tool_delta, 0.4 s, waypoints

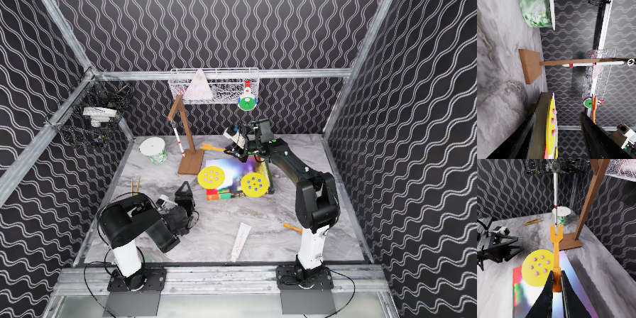R -52 633 555, -87 43 25, 28 0 96, 12. L -225 752 446, -5 4 100, 5 -100 5, 60. Camera 867, -1 78 63, 100 1 0

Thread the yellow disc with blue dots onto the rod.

R500500500500500500488 L471501460501501499499
